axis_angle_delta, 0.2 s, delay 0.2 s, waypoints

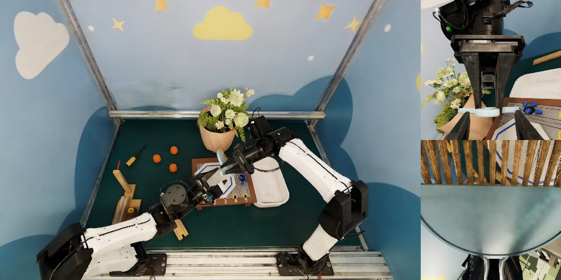R 265 -9 257, -17 81 -57, -57 -55 -61, 24. L 233 14 261, 65 -76 4, -59 -54 -60, 47. Camera -125 58 890, 64 -1 -77, 0 -100 2

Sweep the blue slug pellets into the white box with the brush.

right position: -0.1 -0.1 0.0; rotation: -0.36 -0.54 0.76 0.2; gripper: 0.0
left position: 0.8 -0.9 0.8; rotation: -0.95 -0.22 -0.24 1.7; gripper: 4.6
